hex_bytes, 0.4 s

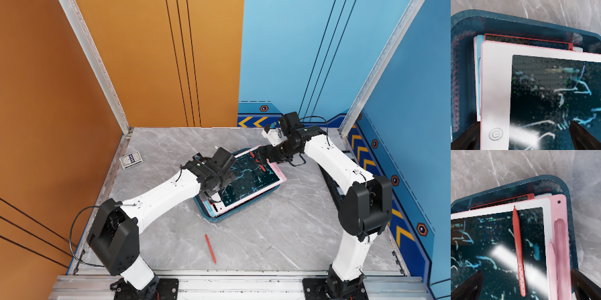R 155 700 537, -46 85 27, 86 34 39, 95. L -26 723 445, 11 87 48, 81 -35 46, 94. Camera 875, 0 77 64, 100 0 0

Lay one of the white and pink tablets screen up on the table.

5B792B6CC7A68228C401D60B8E77A97BA7B18AF033
